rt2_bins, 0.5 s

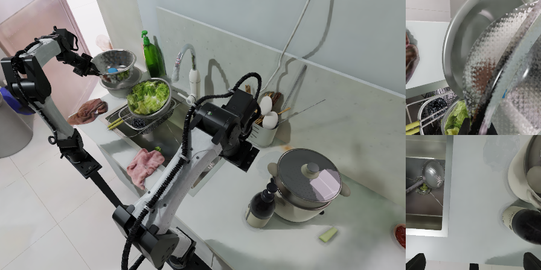R 274 -298 291, 41 3 -91, 5 -100 -1, 92. L 313 530 191, 55 1 -84, 83 6 55, 13. Camera -53 -462 812, 48 41 -77, 64 -77 -1

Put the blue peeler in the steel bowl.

0 128 128 128 128 128 128 3 129 131 125 128 129 131 255
